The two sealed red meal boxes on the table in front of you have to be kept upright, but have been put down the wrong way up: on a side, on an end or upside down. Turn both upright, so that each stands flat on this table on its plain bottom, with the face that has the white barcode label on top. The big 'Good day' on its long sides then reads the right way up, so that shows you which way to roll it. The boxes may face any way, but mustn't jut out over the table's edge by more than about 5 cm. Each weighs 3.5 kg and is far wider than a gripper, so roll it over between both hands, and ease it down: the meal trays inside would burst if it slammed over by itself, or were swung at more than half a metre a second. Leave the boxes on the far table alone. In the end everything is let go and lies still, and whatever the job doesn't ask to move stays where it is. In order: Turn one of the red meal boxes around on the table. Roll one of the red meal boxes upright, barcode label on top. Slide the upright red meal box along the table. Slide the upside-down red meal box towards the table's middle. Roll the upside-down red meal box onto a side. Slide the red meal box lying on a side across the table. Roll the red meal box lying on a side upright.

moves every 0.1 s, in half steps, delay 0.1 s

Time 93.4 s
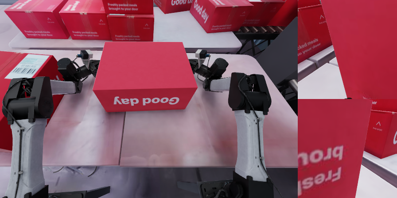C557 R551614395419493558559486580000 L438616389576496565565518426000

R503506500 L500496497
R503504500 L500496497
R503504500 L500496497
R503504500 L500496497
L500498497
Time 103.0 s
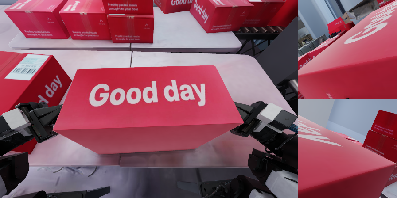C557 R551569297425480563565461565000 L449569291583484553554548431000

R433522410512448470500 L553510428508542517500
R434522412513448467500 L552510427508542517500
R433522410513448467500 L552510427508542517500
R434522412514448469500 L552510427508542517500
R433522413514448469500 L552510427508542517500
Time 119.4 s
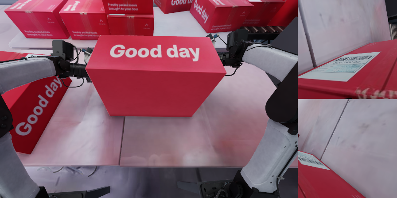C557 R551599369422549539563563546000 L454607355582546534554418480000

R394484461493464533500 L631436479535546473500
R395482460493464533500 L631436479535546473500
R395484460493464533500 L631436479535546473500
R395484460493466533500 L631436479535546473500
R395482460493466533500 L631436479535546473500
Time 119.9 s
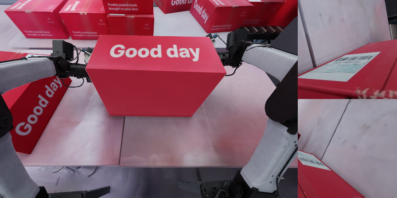C557 R550598369421548539562563546000 L454607356582546534554418480000

R397484461493466533500 L632436484536546475500
R396484464495464532500 L633436485538548473500
R395484472497464532500 L635436494542548475500
R393482479499464531500 L638436502544548476500
R394484484500464530500 L640436505547548476500
R393488487502466529500 L640438505547548476500
R396492487501466527500 L639440503548548478500
R399496490502468526500 L640442505548546478500
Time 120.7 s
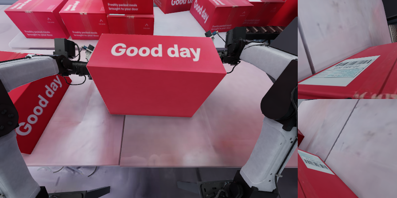C557 R549596372419544538558563551000 L455606360583544536554420474000

R399496497504470522500 L642444504548546480500
R400496504508472519500 L645444504548546480500
R400498512509474515500 L645446504548546483500
R401498516513474513500 L648448504548546483500
R400500522515478509500 L648452499546546484500
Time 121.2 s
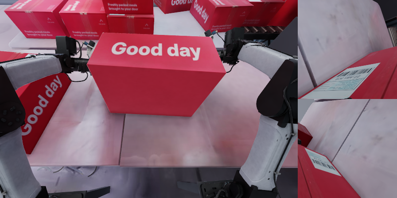C557 R547596374414538535552565555000 L456604366583540540554424465000

R500500500500500500500 L500500500500500500500
R500500500500500500500 L500500500500500500500
R494502499 L500508487492502499500
R493500501 L503506488
R493498501 L504504489
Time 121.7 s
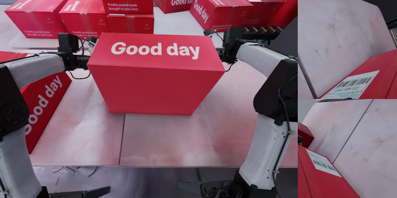C557 R547595375414537534551565556000 L458603369582540541555426461000

R493498501 L504502489
R493498501 L505500491
R493498501 L505500491
R528524516498512491500 L477512503497496500500
R563548529495526481500 L451522515497488502500
R587578531485534474500 L443540514492486503500
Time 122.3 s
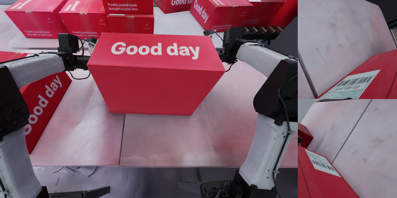C557 R547596375415539535553565555000 L457603368582540541555426463000

R598602528475538474500 L439558512487486503500
R560576519482526483500 L469546509494494502500
R511554511491510495500 L504534505500502500500
R464526503501492504500 L540514502509512495500
R430500501509480511500 L564496498515520493500
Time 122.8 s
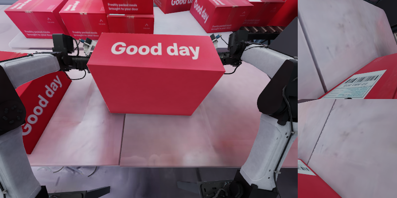C557 R557604377426551543567562542000 L452604369580542544557425467000

R405478495516472518500 L588474490524530489500
R394458491521464524500 L602456484529536485500
R412456495521468524500 L596454484531536484500
R404452491521466527500 L604450480531540484500
R406456497521468524500 L602458484527538486500
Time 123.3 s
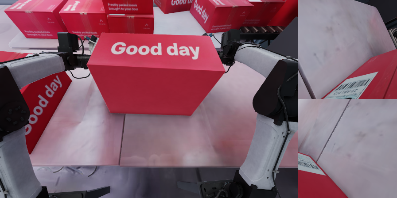C557 R549602377420547539561561551000 L458601370583537542554428457000

R408456505520470522500 L600466486525536486500
R409458513523472520500 L599476487523534487500
R409460517523474517500 L594484488521534488500
R412466517522476516500 L595488489520534490500
R412468520524476514500 L594494490518532491500
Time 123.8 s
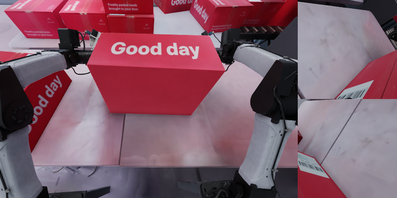C557 R547600378417542538556561556000 L461596373584532543552433448000

R412472523523478513500 L592500492517530492500
R413476525521478511500 L588502493518528494500
R413482525523480510500 L586506494516526495500
R413486525522480508500 L585510495516526495500
R417492524519482508500 L584512498516524495500
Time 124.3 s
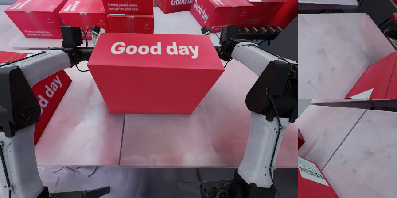C557 R545596383416537539554556563000 L464594377586528543550437441000

R432504517511484507500 L583514499515524496500
R438510518511484507500 L578516500515522496500
R458518517508488507500 L576518500515520496500
R486520528506494505500 L574520504514516499500
R501522534506498505500 L574520511518514501500
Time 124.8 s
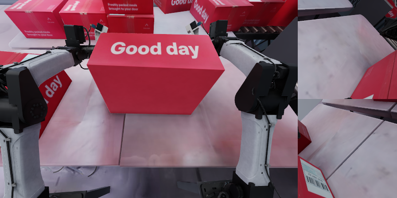C557 R532593385412533534547550572000 L466593379588525540546440434000

R505518536509500505500 L575522518520512502500
R505522532508500504500 L574524521520510502500
R503522533508500504500 L574526521520508502500
R503520536511500504500 L574528521520506502500
R505520532508500504500 L572530518518506504500
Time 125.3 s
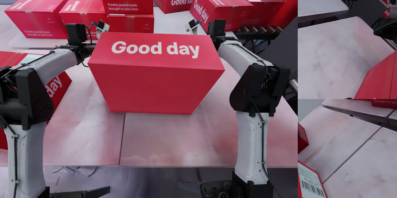C557 R532592390412531536547547575000 L468591382590521539544444429000

R506520528507500502500 L571530513515506503500
R505538516495500504500 L574550498504510505500
R505556504485500504500 L580570486492512503500
R546584510474512500500 L545594493481504505500
R583606522468524495500 L508620504472494506500
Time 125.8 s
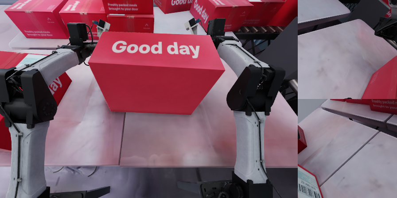C557 R532592392412530536547546575000 L468591385589520541545447428000

R634610543473540488500 L450630526470476510500
R679604561479556483500 L391634549471458515500
R678584557483552485500 L364612550477456513500
R654566545487542490500 L347580548485460509500
R590548531491524495500 L385558534489472506500
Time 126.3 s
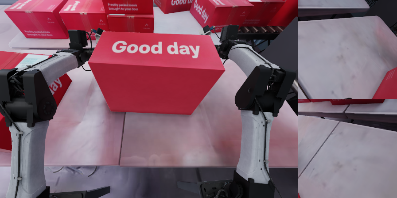C557 R558603398425541552566550556000 L458603388581531549557442442000

R539540521495512496500 L436550519492484503500
R505536514494504499500 L480544510496494501500
R500536510 L502542506
R503534510 L501542507
R506536511 L498542507
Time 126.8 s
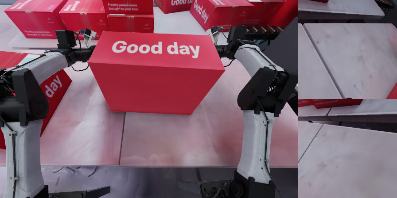C557 R565604399430544556571550550000 L446605391576533556563441450000

R506536511 L496540508
R507536512 L496542508
R507536512 L496540508
R507536512 L496540508
R507536512 L496540508
R507534512 L496540508
R507536512 L496542508
R507534512 L496536508
R507534512 L496522505
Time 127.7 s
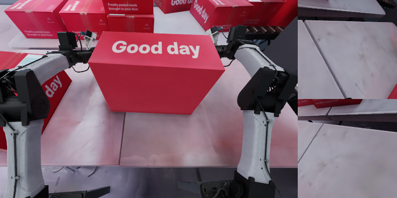C557 R565604399430544556571550550000 L447608391576534555563440451000

R507534512 L496506505
R507534512 L496502505
R507534512 L496502505
R507534512 L496502505
R507530512 L496502505
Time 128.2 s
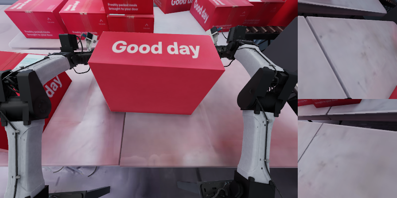C557 R565605399430544555571551549000 L447610391576535555563439451000

R506518511 L496502505
R505500509 L496504505
R503488508507502499500 L495504504
R503486508507502499500 L495506504
R504488505507502499500 L498504504
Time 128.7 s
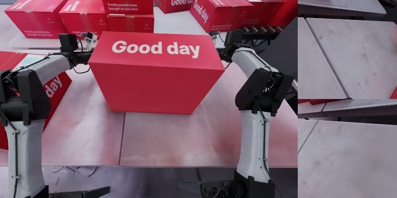C557 R566610400430545555571552548000 L447609391576534555563440451000

R502490503 L498504504
R503490500 L495504504
R501480502 L497504502
R501480502 L497504502
R503480500 L497504502
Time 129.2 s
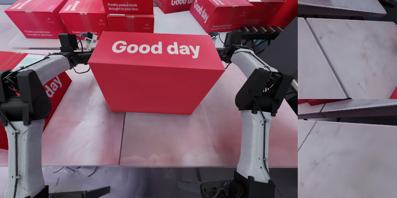C557 R566611401430545556571552547000 L447609391576534555563440451000

R502480499 L497506502
R508478481500500503500 L494506489497498500500
R516476462495498506500 L494504476493498498500
R537464421485502514500 L489498443485496497500
R553436388482504522500 L483464419488494497500
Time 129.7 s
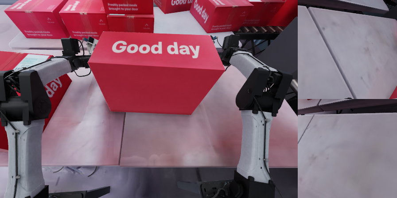C557 R566617397430548553571556543000 L447617388576538553563436456000

R569420368484510525500 L478424403498494497500
R577416367491514525500 L472398405508492497500
R566436363496516524500 L465404403512490499500
R556456363499518521500 L463424397512490499500
R544466364505520519500 L468442390514488502500
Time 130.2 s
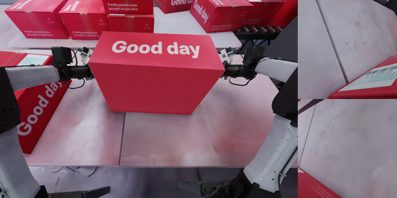C557 R581614370430548552566571523000 L445614365575542551563430466000

R537466368513520513500 L473450390518488504500
R522462372523520507500 L478452390523488507500
R513458376531518501500 L479450395530488510500
R486458381540512497500 L485458395538488513500
R471458388548508490500 L489464397543488517500
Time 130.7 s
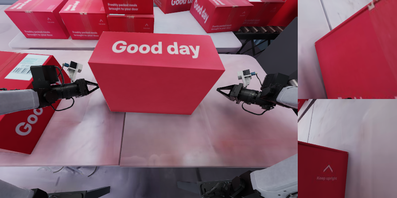C557 R586616339436544563564576511000 L442612337571543556566432468000

R444460392559498485500 L501472400550490522500
R428460397565492480500 L509474404556492527500
R406458408572482472500 L526474416567498531500
R395456417575474467500 L544474426574504534500
R379454432581466460500 L564466455579512533500
